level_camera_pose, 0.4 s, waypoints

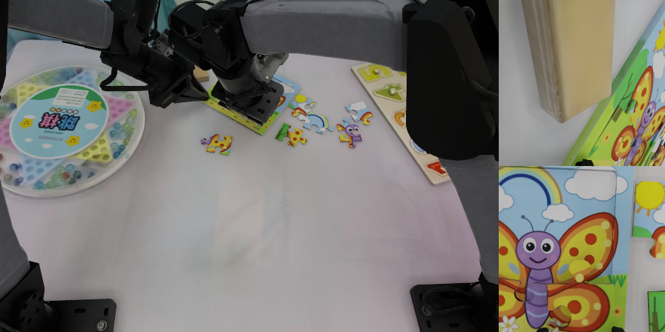R 26 498 412, 21 92 34, 85 0 -52, 40. L -74 516 461, 65 74 18, 72 -68 17, 0. Camera 533, 3 86 51, 100 -3 0
R507625353521592534585500448040 L481629365565574518572432517000

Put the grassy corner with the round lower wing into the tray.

R506628352522592533583500445037 L481630365563576517573435519000
